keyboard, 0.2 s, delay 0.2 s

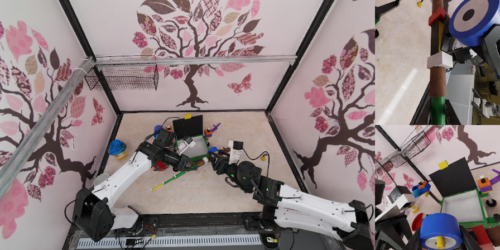R 114 612 348, -55 18 81, 75 54 39, 48. L 21 660 310, 85 52 -13, 36 -73 -58, 15. Camera 888, -1 77 64, 100 1 0

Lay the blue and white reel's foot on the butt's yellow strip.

R> a1 r3 s1 x44 L> x15
